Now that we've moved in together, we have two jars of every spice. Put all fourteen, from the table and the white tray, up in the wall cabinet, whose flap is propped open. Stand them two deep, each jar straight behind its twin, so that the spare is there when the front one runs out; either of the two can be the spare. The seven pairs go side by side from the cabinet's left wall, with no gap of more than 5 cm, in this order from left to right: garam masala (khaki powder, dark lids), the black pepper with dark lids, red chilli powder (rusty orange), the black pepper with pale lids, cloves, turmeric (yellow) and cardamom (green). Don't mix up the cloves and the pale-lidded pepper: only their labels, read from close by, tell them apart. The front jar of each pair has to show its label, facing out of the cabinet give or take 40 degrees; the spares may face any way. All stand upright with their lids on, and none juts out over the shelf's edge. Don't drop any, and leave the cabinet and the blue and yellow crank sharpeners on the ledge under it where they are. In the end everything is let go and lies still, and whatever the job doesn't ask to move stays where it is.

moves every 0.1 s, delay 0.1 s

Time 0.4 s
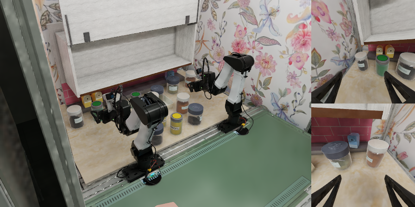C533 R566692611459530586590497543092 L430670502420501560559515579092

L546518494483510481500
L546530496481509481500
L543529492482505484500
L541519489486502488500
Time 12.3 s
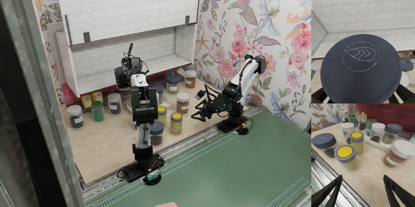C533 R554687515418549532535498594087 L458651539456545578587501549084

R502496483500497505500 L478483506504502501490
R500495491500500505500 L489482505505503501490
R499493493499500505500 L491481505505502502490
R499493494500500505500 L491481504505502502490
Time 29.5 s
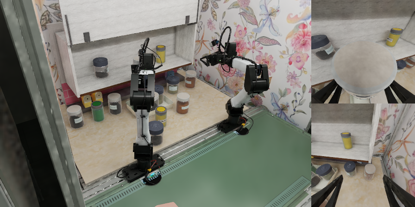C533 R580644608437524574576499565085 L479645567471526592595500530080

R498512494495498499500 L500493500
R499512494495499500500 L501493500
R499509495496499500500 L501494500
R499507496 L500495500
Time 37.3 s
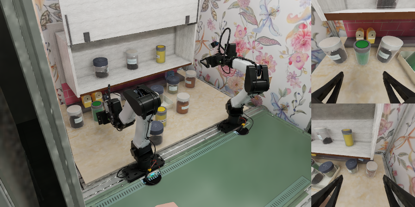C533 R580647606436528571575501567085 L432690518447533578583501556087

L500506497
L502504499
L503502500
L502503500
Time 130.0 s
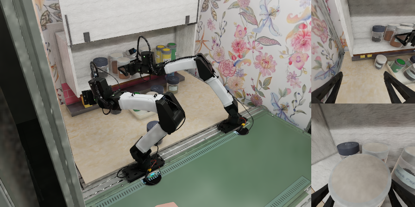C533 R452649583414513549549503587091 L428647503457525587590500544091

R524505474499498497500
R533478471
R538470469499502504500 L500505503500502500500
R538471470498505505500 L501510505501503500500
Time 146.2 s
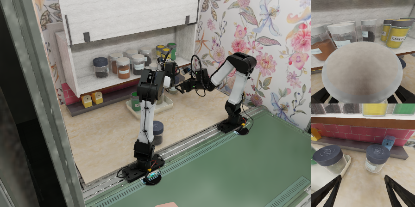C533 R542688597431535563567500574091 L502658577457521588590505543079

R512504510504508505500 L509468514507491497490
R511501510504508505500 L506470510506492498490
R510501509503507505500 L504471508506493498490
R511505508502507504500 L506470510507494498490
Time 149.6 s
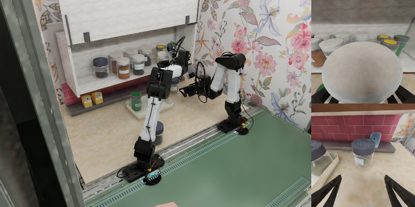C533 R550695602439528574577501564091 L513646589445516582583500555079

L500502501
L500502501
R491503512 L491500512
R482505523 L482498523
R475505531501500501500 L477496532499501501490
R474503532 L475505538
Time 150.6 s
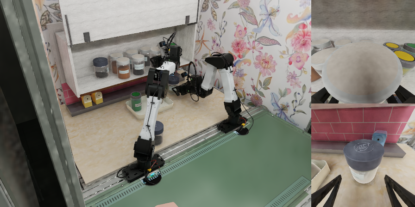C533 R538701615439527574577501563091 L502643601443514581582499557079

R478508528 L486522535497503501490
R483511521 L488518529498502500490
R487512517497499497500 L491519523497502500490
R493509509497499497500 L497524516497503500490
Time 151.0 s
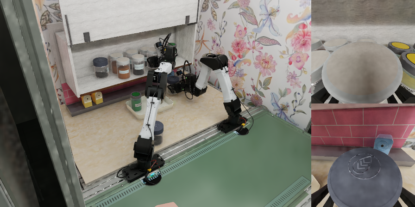C533 R531701624438524575578501563091 L496647610444514581582500557079

R497507505498499498500 L501528511497503500490
R499507501498499498500 L502528509497502500490
R499506501498499498500 L502528509497502500490
R499505501498499498474 L501523508498502500514
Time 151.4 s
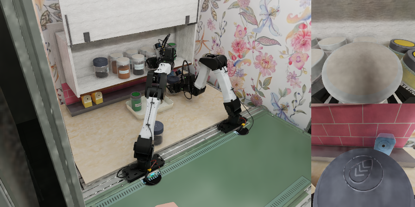C533 R530702625439525575578501563091 L496649611444516582583501556079

R499505501498499498474 L501522508498502500513
R498504500498499499482 L501521508498502500511
R499504500498499499482 L501521507497501500500
R499504499499499499482 L501522507496501501500
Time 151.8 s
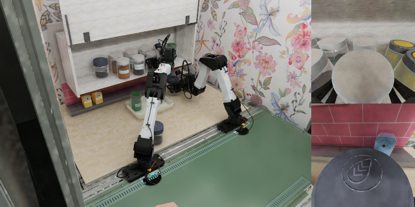C533 R530702626439526575578501563084 L496649612445514582583499556091

R500504499 L501523507496501501500
R504499493 L511516497497501500500
R508494488500500500490 L521507487499501499500
R509494487 L521499484
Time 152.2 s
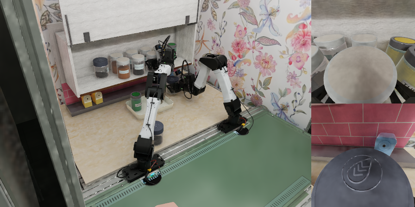C533 R530702626438526574577501564084 L496654612445516582583501556091

R516491477 L524483474503500498500
R521488471 L525465465507500496500
R523484466 L522465457507502495500
R520480467502503501490 L520470454507505494500
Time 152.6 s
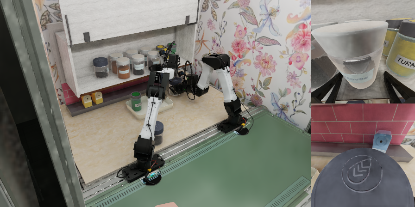C533 R536702619439529574577501564084 L503660606447521582585506553091

R514478472502505502490 L512483455504508493500
R511475476503507502490 L507495459502510493500
R511473482503509503490 L506501463500513492500
R511470488505511505490 L504506466499515492500
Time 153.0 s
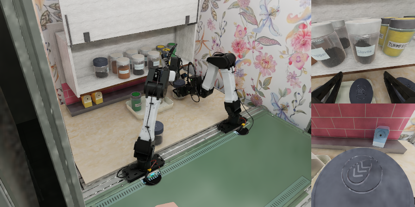C533 R541702609441534573578500563084 L506661591454525585589506546091

R509467492506512506490 L501508469498516493500
R508467495506512507490 L500507472498516493500
R507466496506513507490 L498509474498516494500
R507466497506514507490 L499512474497517495500
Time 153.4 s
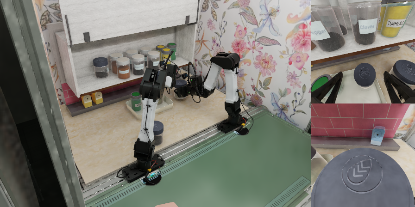C533 R542699605447535577582498557084 L506671580468534588595504532091

R506467498506513507490 L503511476497517496500
R506469499506513507490 L504510478497518496500
R506469500506513507490 L504507481498517496500
R504469501506512508490 L503505482498515497500
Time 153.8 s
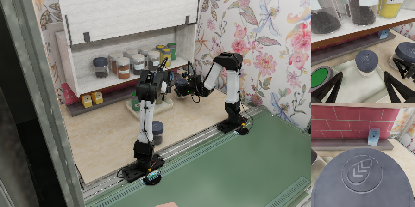C533 R543697603454535581586497550084 L504680572483543589598503517091

R503468502507511508490 L504502485499513498500
R501467504507509509490 L505495490501510498500
R500466504507508509490 L504493492502509498500
R499465504507507510490 L502492493502507498500
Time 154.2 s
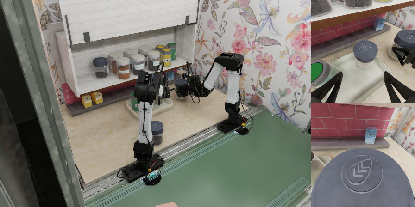C533 R544697602460537584589495545084 L504686567494548587600502506091

R498465504508507510490 L501493492502506499500
R497466504508507510490 L501493493502506499500
R497467503508506510490 L501492493502506499500
R497467503507506510490 L500492494502505499500
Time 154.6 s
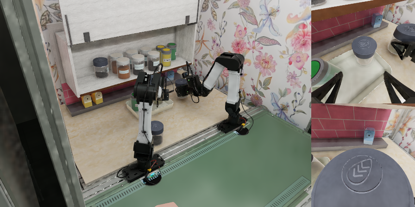C533 R545696602462536585590495542084 L504689565499550586600501501091

R498467503507506510490 L500491494502505499500
R497466504507506510490 L501490495502504499500
R497466504508505511490 L501489496503503499500
R497467504508505510490 L501487497503502499500
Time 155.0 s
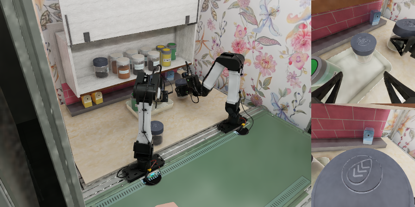C533 R545696601464537586591495541084 L504690563502552585600501497091

R498468504507504510490 L501487498503501499500
R497468504507504510490 L500486499504501499500
R497471504507503510490 L500486499504500500500
R497480503505502507490 L500486499504500500500
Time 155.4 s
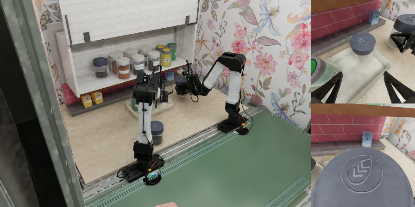C533 R544691602465533588592497538084 L504690563503552585600501496091

R499490502503501504490 L500488499503500500500
R499495501 L500492500
R499497500
hold
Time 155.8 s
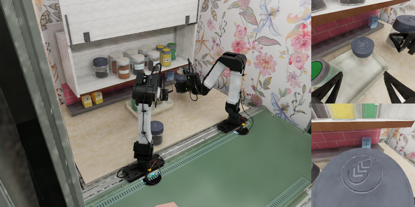C533 R544688602465528589593500537084 L504686563504549587600501496091

L500502500
L500502500
L500502500
L500502500
L500502500
L500502500
hold
L500502500
R500509500 L501509513
R501518500 L501516526
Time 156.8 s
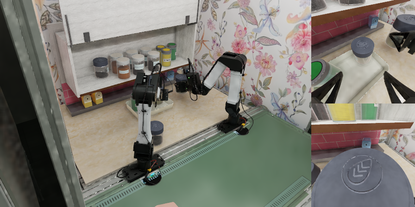C533 R544687602465527590593500537084 L504686563504549587600501496091

R502525499 L501520536
R504532498498500497490 L500518541
R505533498497500496490 L501512541503500499500
R505530498498500497490 L502509543504500499500
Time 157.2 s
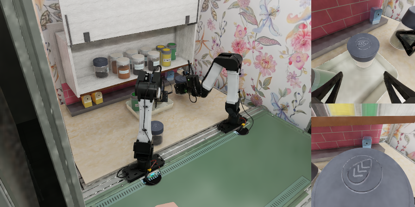C533 R543691603464526590593501537084 L504695572503552585600501496091

R505529498 L503511543504500499500
R506530498 L503514540503500499500
R506529498 L502516537
R506524498 L501514529
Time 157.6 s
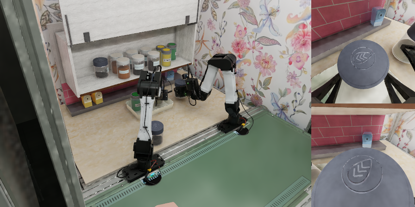C533 R543697603465527590593501537084 L504700584503551586600501497091

R507521498 L501510524
R507520498 L501505515
R507522498498500498490 L501501511
R508524497497500497490 L501500507
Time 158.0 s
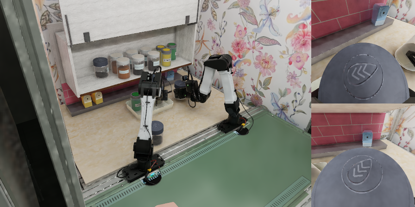C533 R543700603464525590593502537084 L504703589502551586600501497091

R508522497497500497490 L500500507
R508519497497500497514 L500500507501501500474
R508517497497500497509 L500500507501501500474
R508517497497500496508 L500501506501500500481
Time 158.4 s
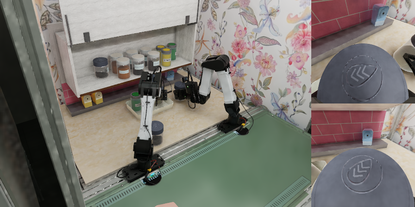C533 R542701603464524590593503537088 L504703590503550586600501496085

R509521496496500494500 L500501503500500500481
R510524496495500493500 L501501502500500500481
R510525496495500493500
R511512488495500493500 L502495493501500499490
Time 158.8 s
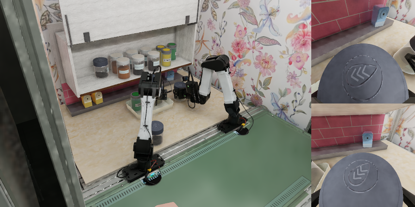C533 R542701603464523590593504537091 L504703591503550587600501496085

R509494481497499495500 L503489485
R511481472498500497500 L504486471
R512475466 L504484459
R512487475 L503484466
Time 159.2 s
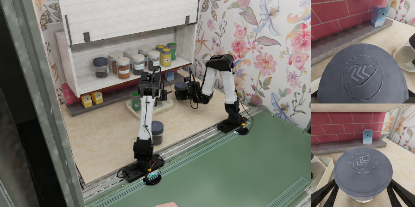C533 R545698597462526589592502539091 L504703587503550587600501496085

R513495474497500496500 L503475473502498499490
R513497470497497494500 L502466478502497499490
R511492462497494495500 L499458475502495499490
R505489461497491496500 L497446478504494498490
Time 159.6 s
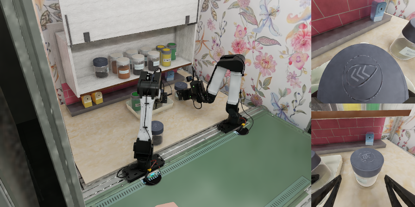C533 R547692587458526587590503543091 L504702578503553585600501496085

R502495465497489494500 L496442482506493498490
R502503469496489491500 L495447484505493498490
R503508474496491490500 L495458485503493499490
R501509477497490491500 L495467485502494499490
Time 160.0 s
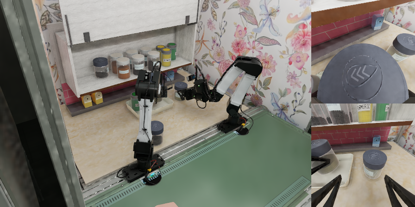C533 R546686576448526581585505553091 L503688575500550586600501500085

R500510480497490492500 L495470486502494499490
R500510483497491493500 L496468488503495499490
R499507485498491494500 L496467489505495499490
R498506487498492494500 L497467491505496499490
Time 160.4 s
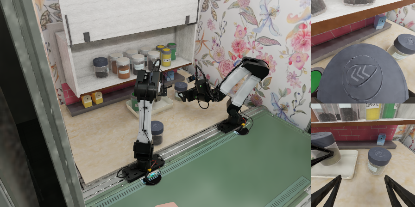C533 R546686571442529576580503560091 L501686572496553585600501503085

R499506488499492495500 L497467492506496498490
R498505488499492494500 L497468492505496498490
R498504487500492495500 L497467492506496498490
R499504489500493495500 L497468493506496499490
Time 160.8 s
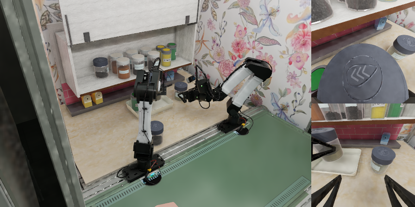C533 R545686568438531572576503564091 L501683570495554584600501505085

R500505492500495495500 L498470495506496499490
R501506495500497495500 L498473496506496499490
R501506496500497496500 L499474497506497498490
R501504496500498496500 L500473498507497498490
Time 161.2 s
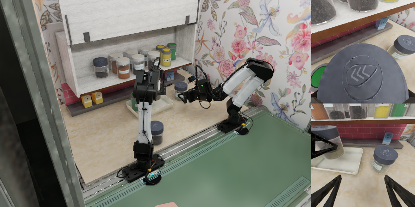C533 R545686567436531570574503567091 L500683569494554584600502506085

R501504496500498497500 L500472498507497498490
R501503497500498497500 L500474498507498499490
R501502498 L501482499505499499490
L500493500
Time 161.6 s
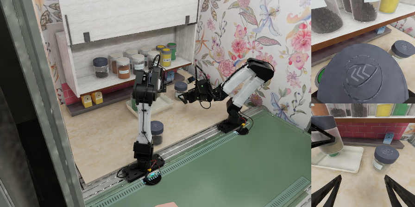C533 R545686566435533569573501568091 L500676569493550586600500508085

hold
L501503501
L501503501
L501503501
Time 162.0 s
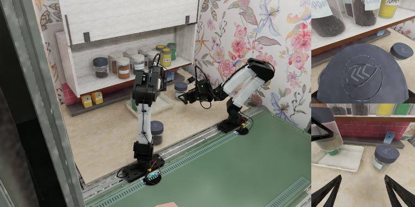C533 R545687566435534569573500569091 L500675568493549587600500508085

L500503501
L500504501
L500504500
L500505500
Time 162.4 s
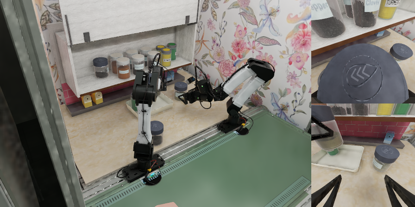C533 R545687566435534569573500569091 L500674569493548587600500508085

L500505500
L500505500
R495497489500493500500 L492495493499497500490
R490495477499485500500 L483485486498495500490
R485494469499478499500 L476477479498493501490
R484497466498475497500 L472468474499492501490
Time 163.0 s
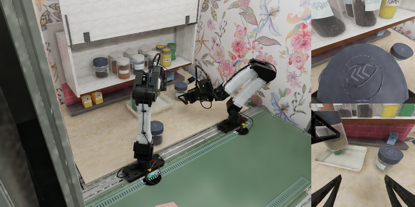C533 R543685562429532563567502574091 L499674568492549587600500509085

R483503465499473495500 L465464473500491500490
R482505464499472494500 L462469472500490500490
R481504463499471495500 L459476472498490500490
R481502463500470496500 L459480472497490500490
